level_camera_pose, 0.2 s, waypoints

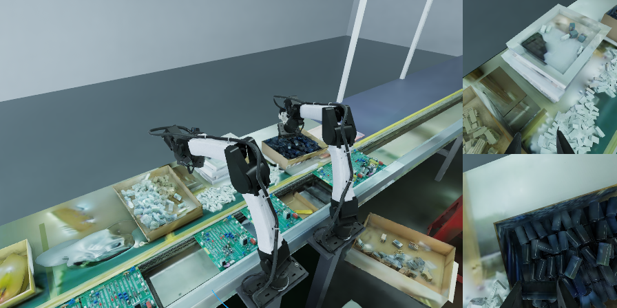R 256 694 1167, -17 84 52, 97 4 25, 33. L -141 637 889, 12 67 73, 99 0 -16, 33. Camera 824, 0 56 83, 100 0 0
R564674542483584552597504525033 L465659472512567573599500484033

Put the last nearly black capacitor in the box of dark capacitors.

R565684541486586548598504521027 L465659472512567573599500484032
